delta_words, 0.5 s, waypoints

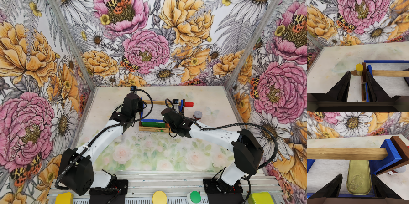R 118 715 496, 3 52 85, 100 2 -5, 69. L -103 637 534, 5 43 90, 100 1 -6, 35. Camera 889, 0 78 63, 100 0 0

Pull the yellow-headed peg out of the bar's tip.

R right 2 down 26 away 9 tipnear 1 tipright 1 close 1 L right 3 up 8 away 6 tipaway 1 close 1
